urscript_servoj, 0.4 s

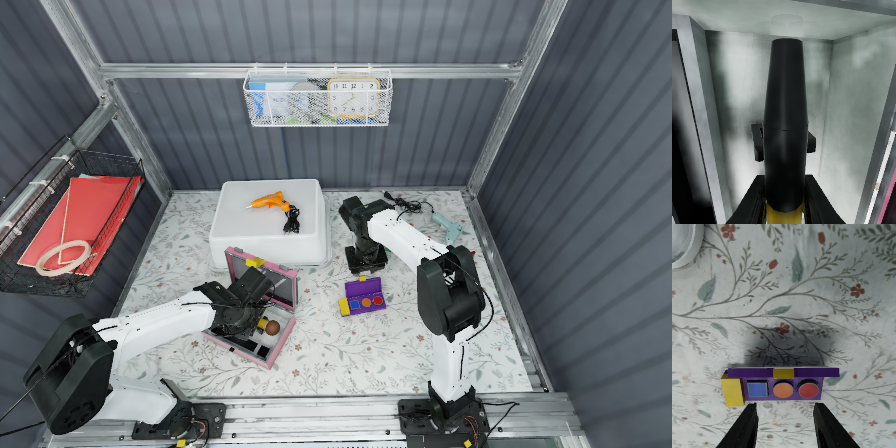R joints 27 112 92 -69 2 17, 336 -140 99, 4 0 -100, 17 -99 1, 38. L joints -39 81 43 -40 -12 -104, 225 163 46, 30 0 -95, 87 -40 27, 24. Camera -133 -60 867, 64 0 -77, -2 -100 -1
servoj([0.4644, 1.9536, 1.6101, -1.2064, 0.0328, 0.2938]) # right
rq_move(146) # right
servoj([-0.6777, 1.4149, 0.7587, -0.6931, -0.2035, -1.8070]) # left
rq_move(186) # left

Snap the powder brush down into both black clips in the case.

rq_move(145) # right
servoj([-0.6844, 1.4140, 0.7569, -0.6797, -0.2157, -1.8189]) # left
rq_move(255) # left
